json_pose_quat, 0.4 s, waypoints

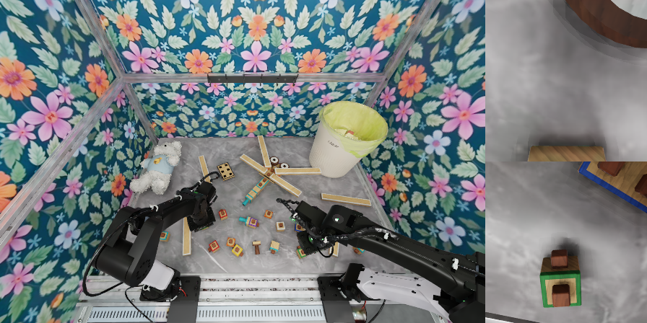R 121 -172 109, 4 1 -100, 27 -96 0, 36. L 223 223 13, 0 0 -100, 39 -92 0, 31. Camera -46 62 799, 62 0 -78, 0 -100 0
{"right": {"position": [0.121, -0.172, 0.109], "rotation": [0.000, -0.990, -0.136, -0.019], "gripper": 0.036}, "left": {"position": [0.223, 0.223, 0.013], "rotation": [0.000, -0.980, -0.200, 0.000], "gripper": 0.031}}

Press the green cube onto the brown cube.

{"right": {"position": [0.108, -0.175, 0.093], "rotation": [-0.004, -0.989, -0.149, 0.009], "gripper": 0.035}, "left": {"gripper": 0.000}}
